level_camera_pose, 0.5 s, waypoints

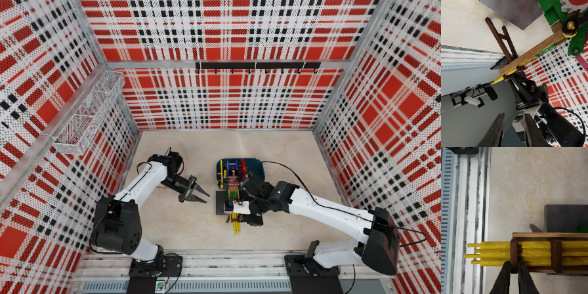R 77 751 263, -50 86 -8, -5 7 100, 8. L -61 699 325, 82 51 -26, 50 -42 76, 22. Camera 895, 0 77 64, 100 0 0
R519688316450586492495507600008 L485675331582551474550458576022

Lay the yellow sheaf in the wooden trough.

R519688320450587494496504600001 L485675331582551474550458576021
